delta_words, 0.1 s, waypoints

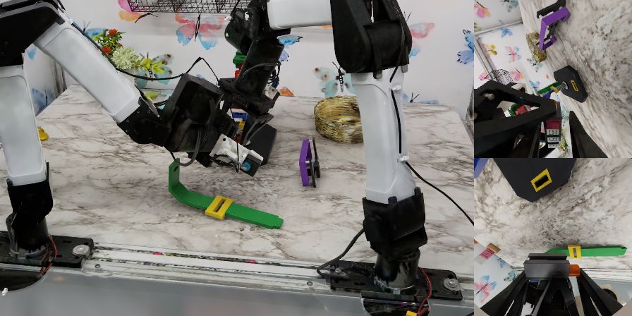R -12 483 996, -38 92 -5, 75 27 -61, 67. L -11 496 990, 49 40 77, -47 87 -15, 36. Camera 617, 0 48 88, 100 0 0

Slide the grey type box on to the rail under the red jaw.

R tipaway 0 close 11 L left 10 up 10 near 10 ccw 1 tipright 1 open 1
